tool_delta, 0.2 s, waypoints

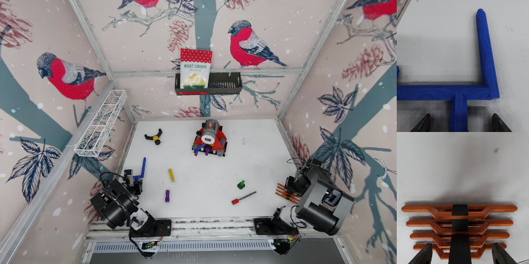R 484 856 286, 1 100 1, 86 -1 -51, 59. L -392 884 358, -7 63 77, 99 -2 10, 59. Camera 897, -2 77 64, 100 2 0

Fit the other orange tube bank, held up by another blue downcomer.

R499499501499498500501 L498499501501499499501
